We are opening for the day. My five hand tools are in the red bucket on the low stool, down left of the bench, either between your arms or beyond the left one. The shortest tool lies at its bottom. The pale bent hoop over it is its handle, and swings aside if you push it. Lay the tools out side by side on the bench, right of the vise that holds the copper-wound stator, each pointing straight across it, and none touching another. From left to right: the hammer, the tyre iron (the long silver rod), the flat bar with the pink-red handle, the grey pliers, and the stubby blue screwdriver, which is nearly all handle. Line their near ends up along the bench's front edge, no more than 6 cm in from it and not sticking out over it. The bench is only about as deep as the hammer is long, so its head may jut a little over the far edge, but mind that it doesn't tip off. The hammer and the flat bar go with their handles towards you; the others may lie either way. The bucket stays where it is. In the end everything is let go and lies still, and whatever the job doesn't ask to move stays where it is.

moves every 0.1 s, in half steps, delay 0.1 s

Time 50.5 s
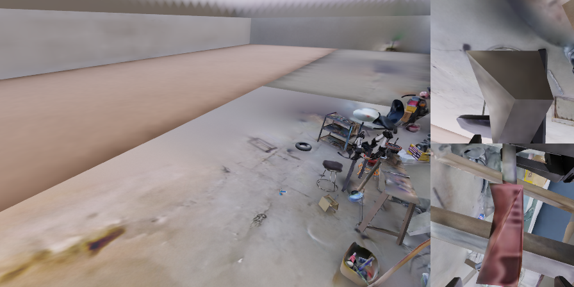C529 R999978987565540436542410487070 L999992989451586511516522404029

L502502505
hold
hold
hold
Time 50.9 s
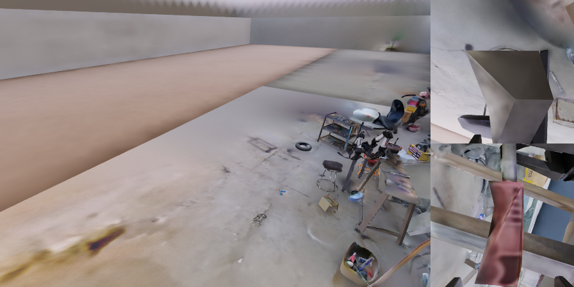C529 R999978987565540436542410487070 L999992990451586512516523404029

R512510494500502496500
R520518490500506491500
R520518490500504491500
R525522485499504493500
R526520479499502493500
R526520479
R522522477
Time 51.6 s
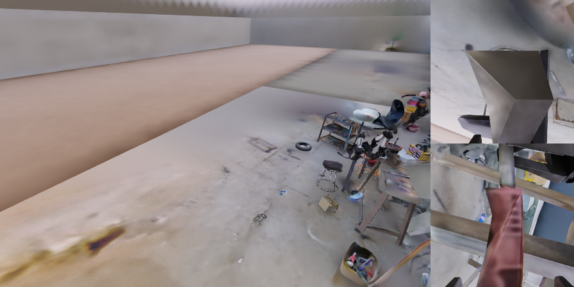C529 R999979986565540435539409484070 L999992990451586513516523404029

R518520480495496497500
R518520482495496497500
R516516485495496497500
R517516484
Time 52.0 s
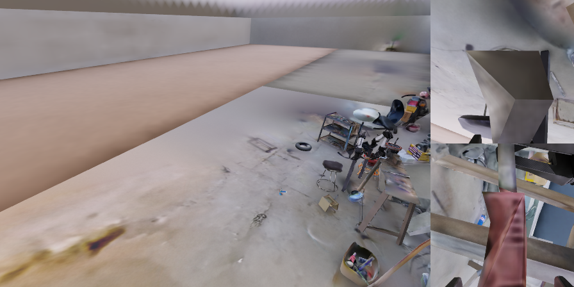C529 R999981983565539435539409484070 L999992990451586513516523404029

R517516484
R514514484
R511510490
R508508493
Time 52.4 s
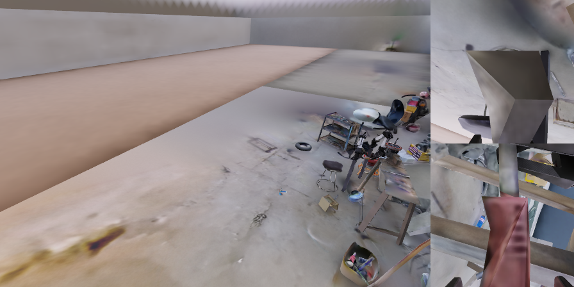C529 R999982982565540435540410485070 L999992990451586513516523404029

R504508491
R504508491495500497460
R504506491495500497460
R504508491496500498460
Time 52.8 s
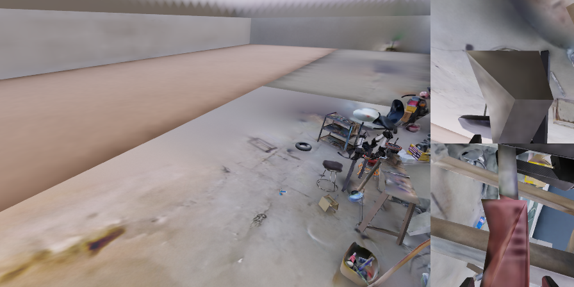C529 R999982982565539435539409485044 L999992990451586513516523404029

R505504494496500498463
R504502495498500499464
R502502496498500499464
hold
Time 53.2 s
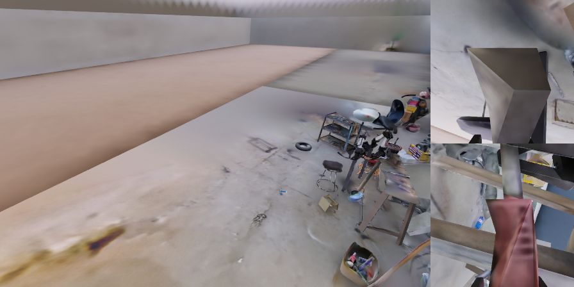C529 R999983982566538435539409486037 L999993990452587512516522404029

L496498503
L496498503
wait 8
R503496499 L501500503500500500540
R504494502499500497490 L503502504500500500540
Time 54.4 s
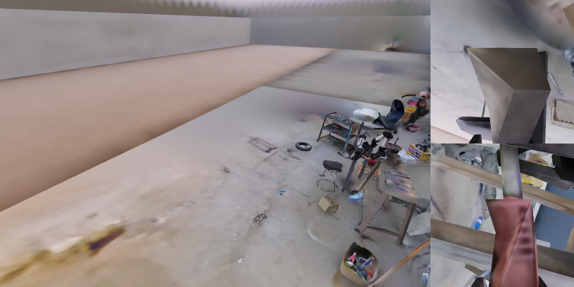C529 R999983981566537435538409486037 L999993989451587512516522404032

R505490503 L505504504501500498532
R504486511502498492490 L511508505502500492500
R504484515502496492490 L520496505500502491500
R504486515502496492490 L528482502500502491500
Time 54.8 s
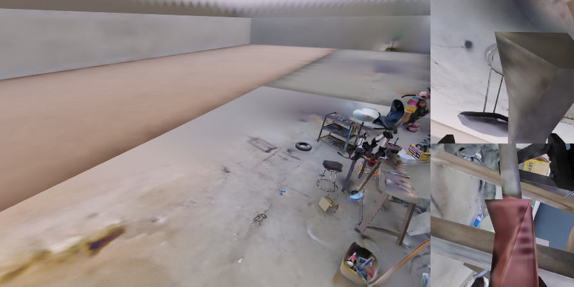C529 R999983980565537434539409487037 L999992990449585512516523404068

R504486515502496492490 L538462498500502491500
R504486515502496492490 L547442489498502490500
R502486514503496493490 L547440485496502489500
R503488512503498493490 L545448490496504489500
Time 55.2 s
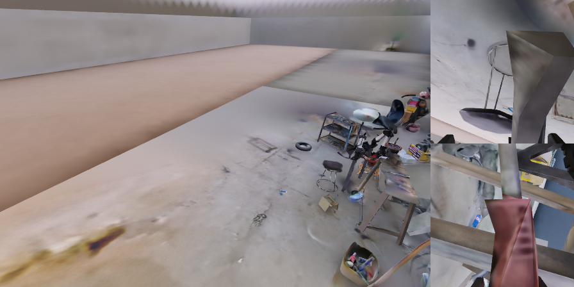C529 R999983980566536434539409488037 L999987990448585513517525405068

R504490511503498495490 L534470498499506488500
R502490510504500495490 L528484502501506489500
R502492510 L523494498499506488500
R500494509 L522496491495504487500
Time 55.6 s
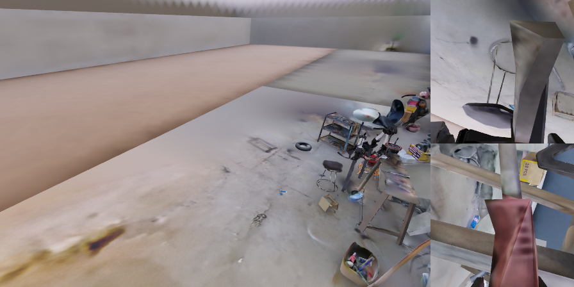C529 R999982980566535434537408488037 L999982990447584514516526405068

R501494507 L522498486493502486500
R500494504 L522498486493502486500
R501494503 L520498485494502488500
R501494503 L516500490496502489500
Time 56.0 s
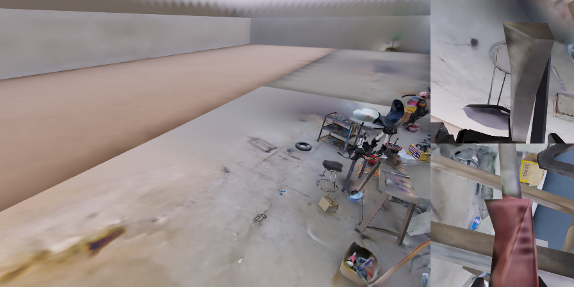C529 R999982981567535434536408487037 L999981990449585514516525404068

R501494503 L512502494497502492500
R501494503 L506502501
R501494503
R501494503
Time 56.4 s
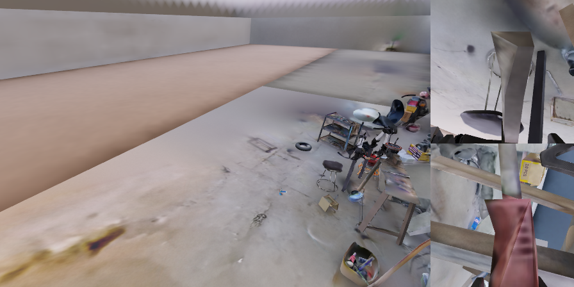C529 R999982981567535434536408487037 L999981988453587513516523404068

R501496503
hold
hold
hold
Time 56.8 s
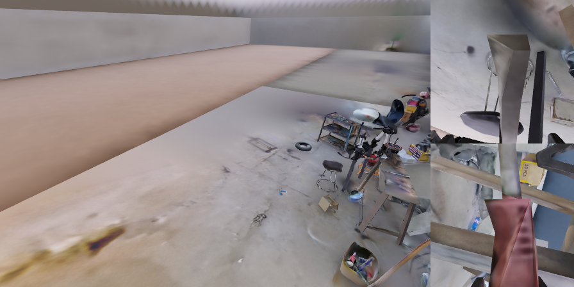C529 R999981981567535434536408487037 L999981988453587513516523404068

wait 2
R480496495 L509482500
R460488490 L521462497
R436488490504504511490 L557464505502494505500
R419490484509512522490 L590476516503492508500
R413488479519524531490 L609508545503490512505
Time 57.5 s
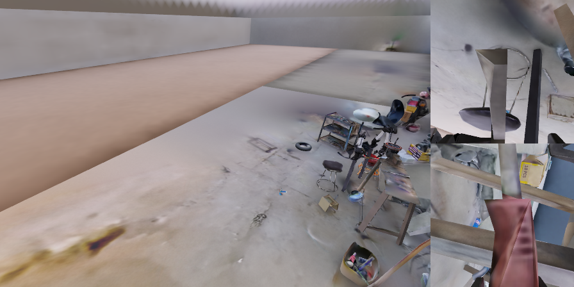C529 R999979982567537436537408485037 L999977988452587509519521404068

R408482474525534536490 L611530570502494514505
R408468470530546539490 L598550593500498513500
R405460466535552539490 L588560604498500514500
R404444459537560538490 L578562606492500512500
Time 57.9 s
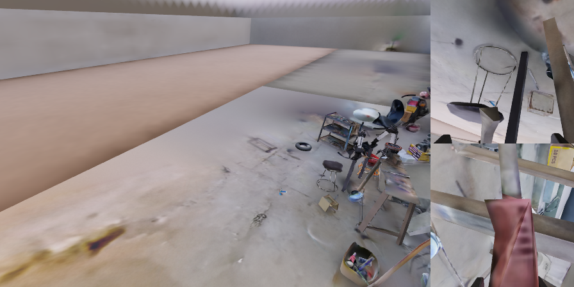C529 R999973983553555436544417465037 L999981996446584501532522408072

R405434453538568536490 L573564608488500507500
R411424449541572530490 L569564606484500501500
R416418445540576528490 L568564605481500498500
R416416443539576525490 L558560612481500493500
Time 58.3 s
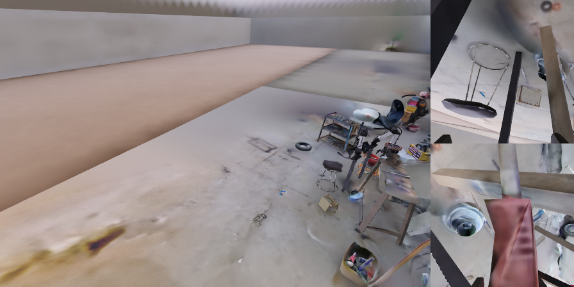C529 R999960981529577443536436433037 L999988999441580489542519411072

R419414446538576522490 L546556617480500491500
R421416447539574521490 L526542623481498489500
R422414450540574519490 L512534625482496487500
R424416451540572514490 L492520625484496486500
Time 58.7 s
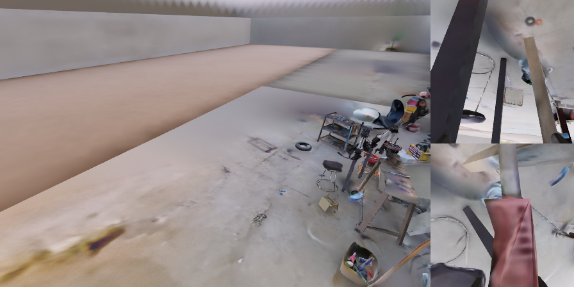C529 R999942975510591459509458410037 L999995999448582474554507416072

R427416452541572513490 L478512622485496484500
R436418454542570509490 L461504619487496481500
R445420456542570504490 L455496618489494477500
R459420456542568496490 L451488623494494471500
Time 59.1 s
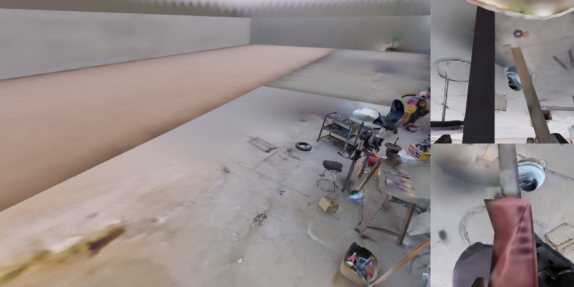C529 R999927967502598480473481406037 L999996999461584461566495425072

R473418459542566487490 L451480627498494466500
R483424448538566480490 L441474629501492461500
R488430441534564474490 L433472628500492458500
R494448429523558475490 L427474627504492449500
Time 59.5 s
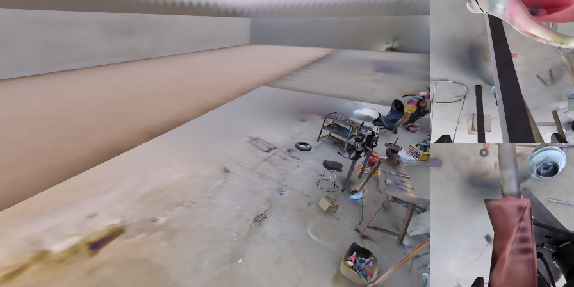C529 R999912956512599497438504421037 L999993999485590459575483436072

R501458423512552475490 L428478628507492439500
R511472417501538483490 L453490613509494429500
R520478412494526488490 L483504601512498424500
R532482400489512495490 L518524564506502423500
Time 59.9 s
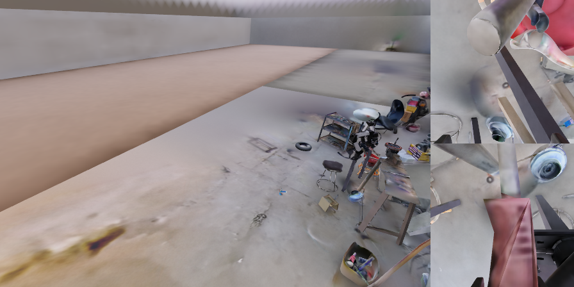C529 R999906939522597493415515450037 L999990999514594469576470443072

R542484389486502498490 L543538531499504427500
R554490366485488499490 L551536513498504435500
R569496345485480499490 L550528511498500444500
R579498325483468490490 L538518505497498459500
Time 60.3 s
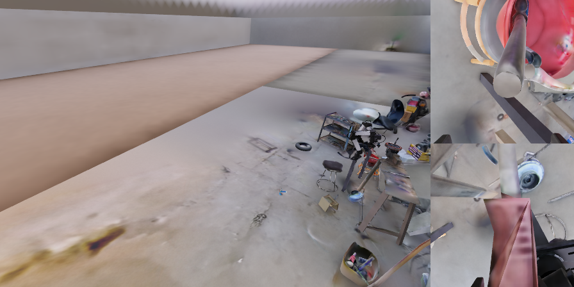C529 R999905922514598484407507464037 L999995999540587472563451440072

R584498314481460484490 L529512496496498471500
R579502305479454479490 L523508489493498481500
R573502300477452474490 L518508486493496486500
R566508295474450470490 L515510487493496488500
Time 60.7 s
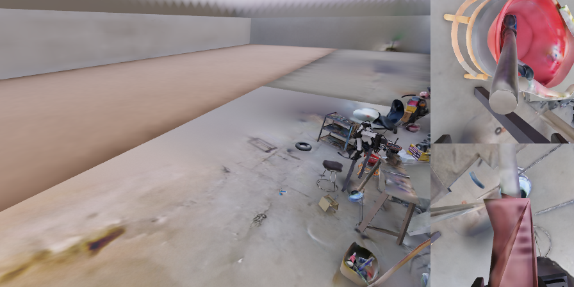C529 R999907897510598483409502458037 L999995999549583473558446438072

R559512291473448469490 L513510486493496488500
R554516289467446467490 L510510489494498490500
R548518286463444465490 L505506494496498494500
R541524292460444463490
